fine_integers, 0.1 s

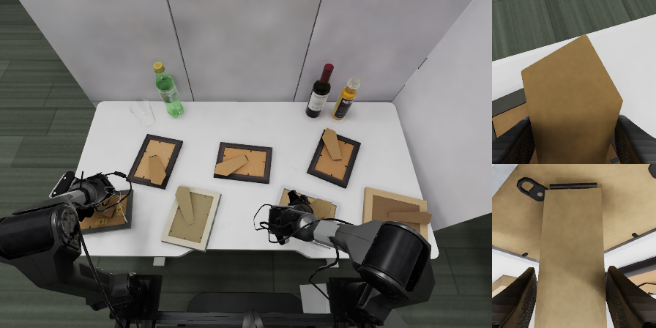R 226 -190 68, 29 -52 -81, 90 44 4, 49. L 249 500 61, 10 58 -81, 97 -24 -4, 57. Camera 3 -5 848, 44 2 -90, 3 -100 -1
22625,-19015,6767,13685,21577,-3998,4909,24930,49981,6149,-20971,-16237,-6349,5717

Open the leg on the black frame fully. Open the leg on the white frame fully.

22564,-19181,7330,12442,21572,-4026,699,24917,49977,6141,-20972,-16236,-6344,1626
